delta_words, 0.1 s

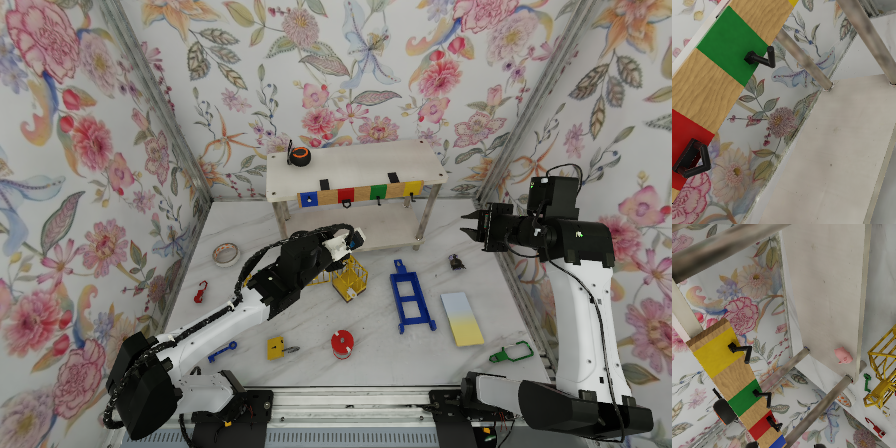R 295 515 424, -40 63 67, -8 70 -71, 23. L 15 580 445, 58 23 78, 52 64 -57, 45. Camera 878, -1 77 64, 100 1 0

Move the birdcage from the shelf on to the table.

R open 1 L left 6 down 31 near 18 tipnear 11 cw 4 tipright 11 close 1
